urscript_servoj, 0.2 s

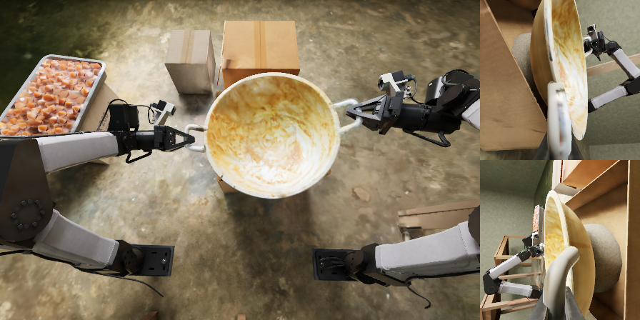R joints -20 106 81 -61 -70 -6, 385 -280 347, 36 88 -33, 6 -37 -93, 12. L joints 3 108 51 -2 82 -13, 339 161 263, 10 -99 -13, -29 -15 95, 12. Camera 93 2 762, 34 2 -94, 2 -100 -1
servoj([-0.3549, 1.8447, 1.4221, -1.0636, -1.2250, -0.1128]) # right
rq_move(223) # right
servoj([0.0471, 1.8809, 0.8873, -0.0280, 1.4380, -0.2339]) # left
rq_move(221) # left

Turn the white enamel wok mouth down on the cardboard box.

servoj([-0.3541, 1.8509, 1.5041, -1.1314, -1.2283, -0.1077]) # right
rq_move(253) # right
servoj([0.0475, 1.8469, 0.9407, -0.1056, 1.4388, -0.2408]) # left
rq_move(254) # left
